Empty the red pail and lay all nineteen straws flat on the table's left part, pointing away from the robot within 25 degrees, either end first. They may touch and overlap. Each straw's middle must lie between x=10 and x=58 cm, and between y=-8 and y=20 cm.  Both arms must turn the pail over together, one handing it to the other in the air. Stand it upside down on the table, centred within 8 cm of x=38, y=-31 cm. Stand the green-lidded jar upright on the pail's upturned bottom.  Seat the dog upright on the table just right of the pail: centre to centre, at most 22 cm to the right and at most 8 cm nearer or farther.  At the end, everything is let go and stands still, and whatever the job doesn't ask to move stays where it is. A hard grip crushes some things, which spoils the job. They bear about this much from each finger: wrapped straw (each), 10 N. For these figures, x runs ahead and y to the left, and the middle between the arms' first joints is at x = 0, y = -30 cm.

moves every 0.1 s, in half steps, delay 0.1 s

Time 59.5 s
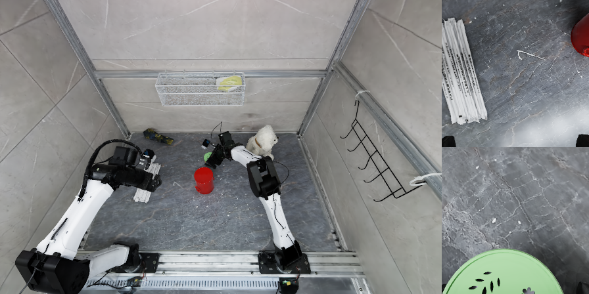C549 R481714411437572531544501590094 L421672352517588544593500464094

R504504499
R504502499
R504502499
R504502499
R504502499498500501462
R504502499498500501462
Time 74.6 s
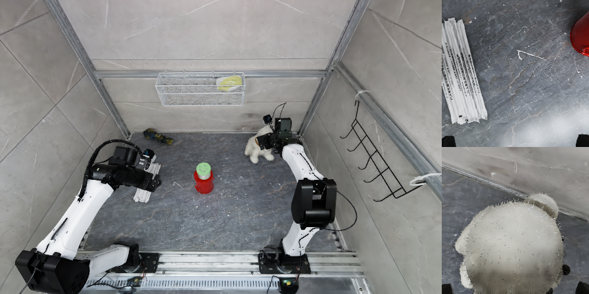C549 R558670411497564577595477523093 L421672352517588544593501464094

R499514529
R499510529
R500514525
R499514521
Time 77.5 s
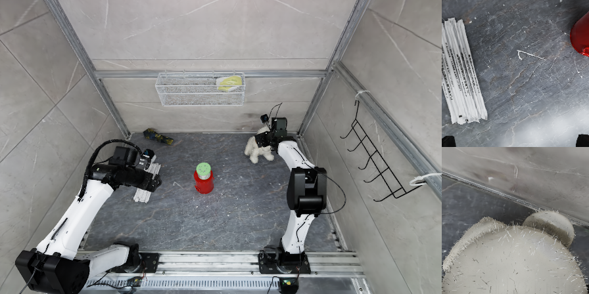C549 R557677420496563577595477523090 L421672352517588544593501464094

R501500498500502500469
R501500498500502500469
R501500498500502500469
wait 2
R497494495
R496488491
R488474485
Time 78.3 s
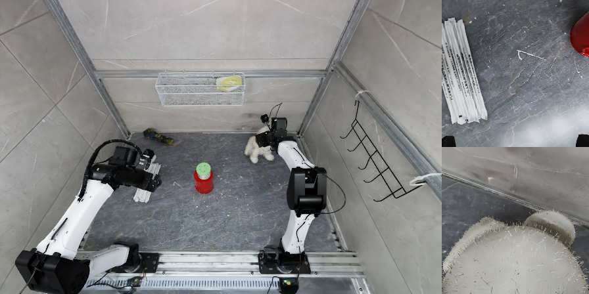C549 R557677420496563578595478523086 L421672352517588544593501464094

R481460476
R474446463
R468430450
R455422437
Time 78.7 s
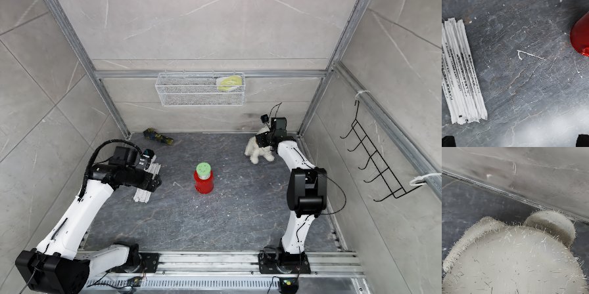C549 R557676418498565576595478522086 L421672352517588544593501464094

R445418432506496500490
R439432423509498502490
R437450417507498502490
R454466433
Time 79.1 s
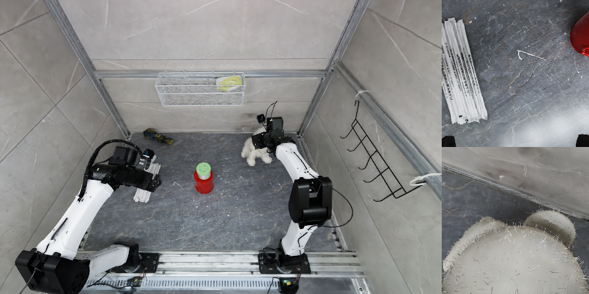C549 R549669409497565576595477523086 L421672352517588544593501464094

R455472437
R456474435506502500490
R459474436506502500490
R450468435509500502490
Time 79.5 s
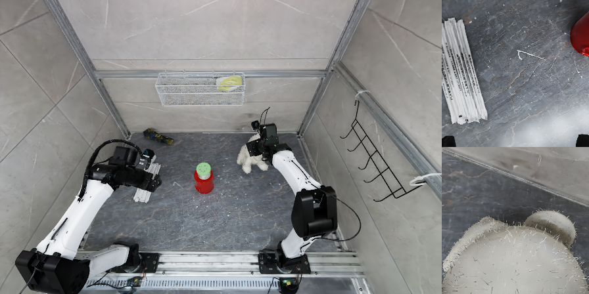C549 R542670399497566575595478524086 L421672352517588544593501464094

R451466432511502501490
R459472436511502501490
R456472435509502502490
R456474433509504502490
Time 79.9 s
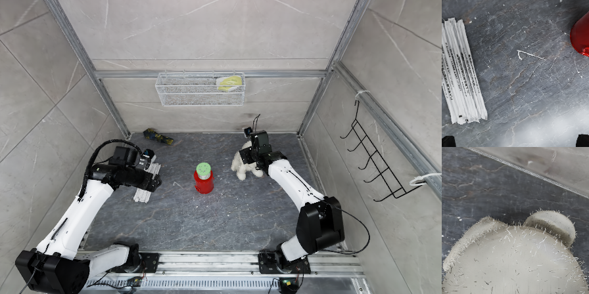C549 R534670389496566575594477525086 L421672352517588544593501464094

R461476438509504502490
R460482434507504502490
R467486438507504502490
R479486452507506502490
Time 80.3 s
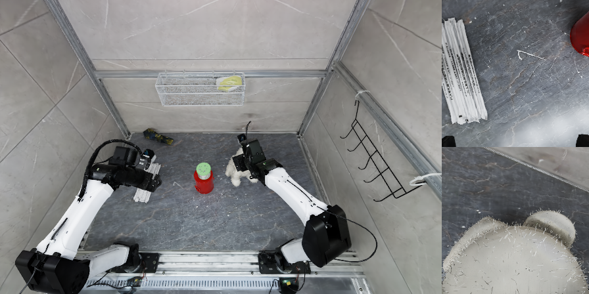C549 R526670379496565576594477525086 L421672352517588544593501464094

R486492460507504502490
R491498467507506502490
R495494474506504500490
R494494485509502502490
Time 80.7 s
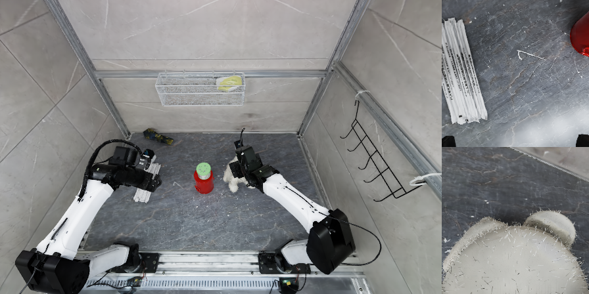C549 R523673373497566575594477524086 L421672352517588544593501464094

R498492494511502503490
R499492496511502503490
R497490497511502503490
R495490497509500504490
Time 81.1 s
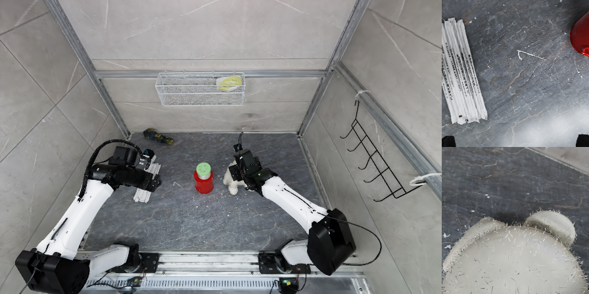C549 R523676372498566575594476523086 L421672352517588544593501464094

R495494497509500504490
R497498497507500502490
R497502495507498502490
R498506492
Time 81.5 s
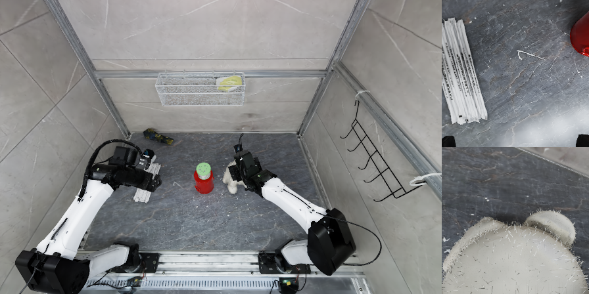C549 R522676373498564577595477522086 L421672352517588544593501464094

R498504492
R497502490
R497504490
R497504490
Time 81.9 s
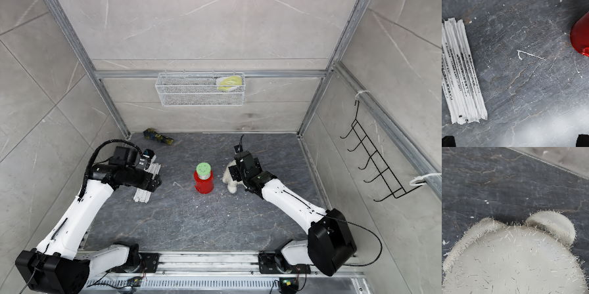C549 R522677373498563578595477521086 L421672352517588544593501464094

R497504490
R497504490
R497504488
R497504490
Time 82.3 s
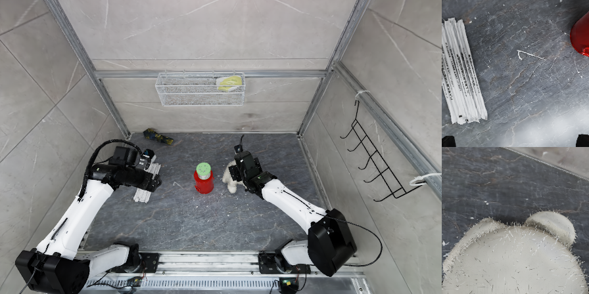C549 R523677373498562578595477521086 L421672352517588544593501464094

R497504490
R497504490
R497504490
R497504490
R497504490
R497504490
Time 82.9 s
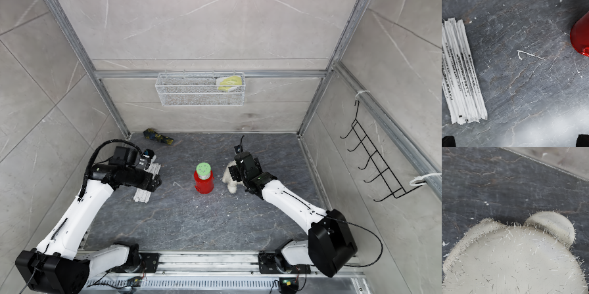C549 R522677373497561579595477521086 L421672352517588544593501464094

R498504492
R498504494
R498504494
R500504494
R500504494
R501504496
R499504496
R499504496
R499504496
R499504496
R499504496
R499504496496500499514
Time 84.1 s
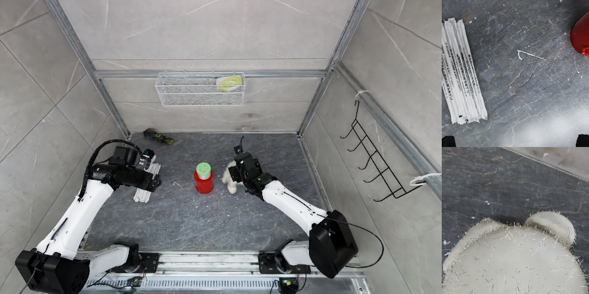C549 R522677373497561579595477522086 L421672352517588544593501464094

R499504496498500499509
R501504496498500499507
hold
hold
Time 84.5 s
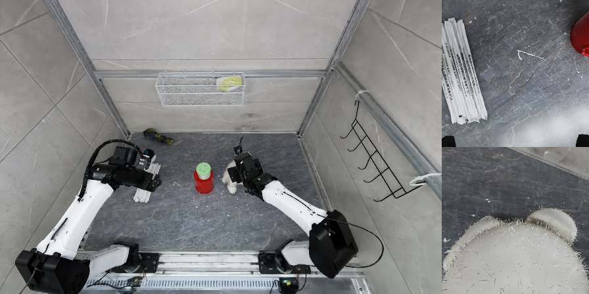C549 R522677372497562578595476522093 L421672352517588544593501464094

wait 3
R500494500
R499490498
R500476494
R499462490
R498446486
R498430486
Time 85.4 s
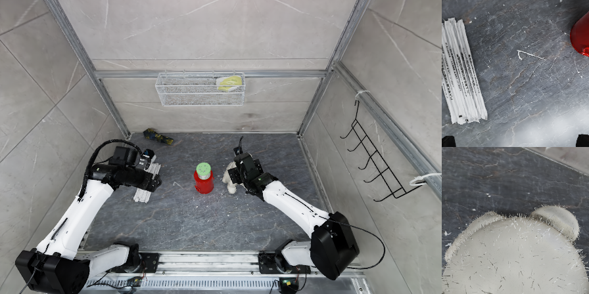C549 R522676370497564577594476523093 L421672352517588544593501464094

R502420477505502503500
R506418467505504503500
R510426460504506501500
R512436458504506499500
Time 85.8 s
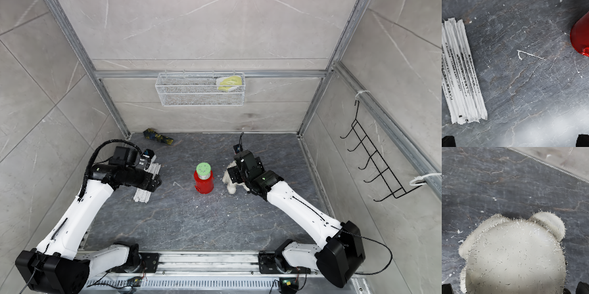C549 R521666365494564577594477526093 L421672352517588544593501464094

R516450465504508499500
R516458475504508499500
R515464486504508499500
R513466493506508498500
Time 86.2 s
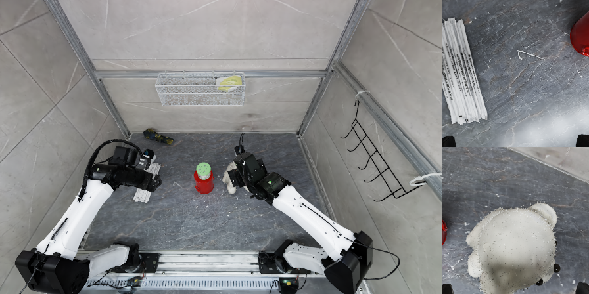C549 R521661358494565576594477526093 L421672352517588544593501464094

R510470499506508500500
R508472506509508502500
R507472511509508502500
R505470511511506501500
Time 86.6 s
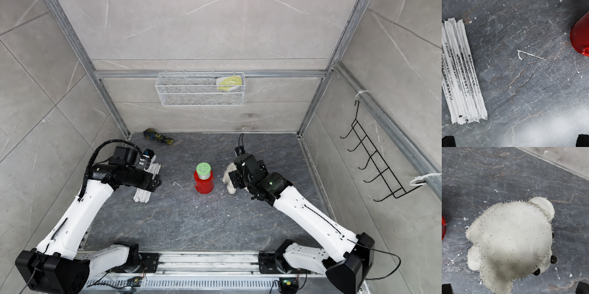C549 R522660356496566575594477526093 L421672352517588544593501464094

R505470511511506503500
R505472513509506504500
R505472513509506504500
R504474514509506502500
R504472514509506504500
R504472514509506504500
R504472514509506504500
R504474514509504502500
R504472514511504501500
R504472514511504503500
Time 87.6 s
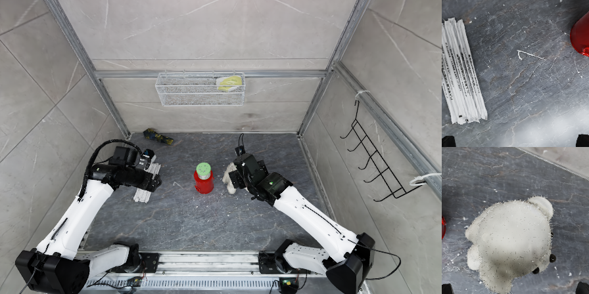C549 R522660356496566575594477525093 L421672352517588544593501464094

R504472514511504503500
R504474514511504501500
R504474514509504502500
R504474514509504502500
R504474514509504502500
R504474514509504502500
R504474515509504502500
R504478514509504502500
R501486510506504500500
R500490508506502500500
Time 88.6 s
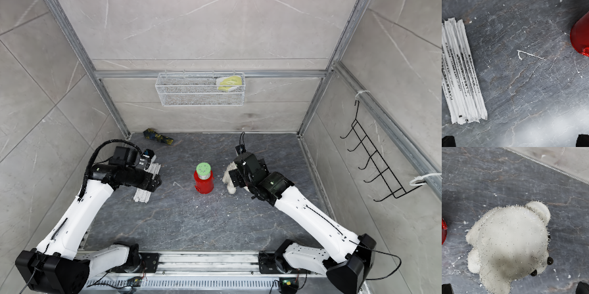C549 R522658356496564576594477524093 L421672352517588544593501464094

R501490510506502500500
R503492510504502501500
R500492508
R498492509
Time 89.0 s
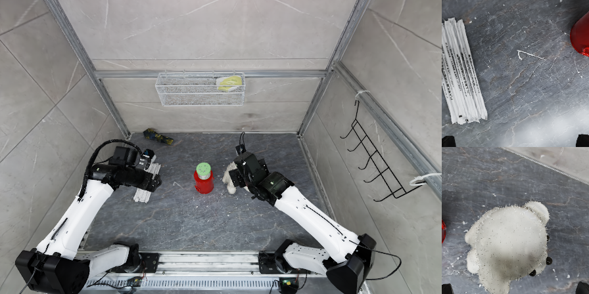C549 R522658356496564576594477524093 L421672352517588544593501464094

R498492509
R500492508
R500492508
R498492509
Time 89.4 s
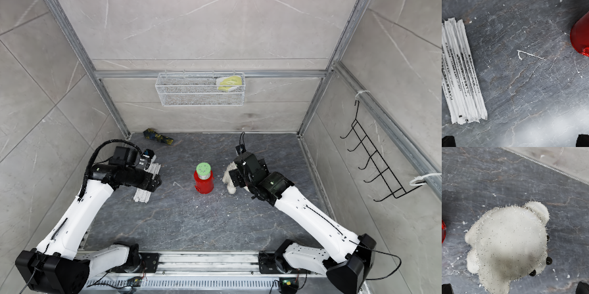C549 R522658356496564576594477524093 L421672352517588544593501464094

R498490509
R498490509
R498492509
R498490509
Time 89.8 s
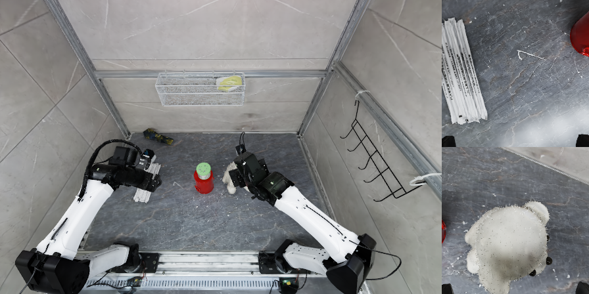C549 R522658356496564576594477524093 L421672352517588544593501464094

R498492509
done
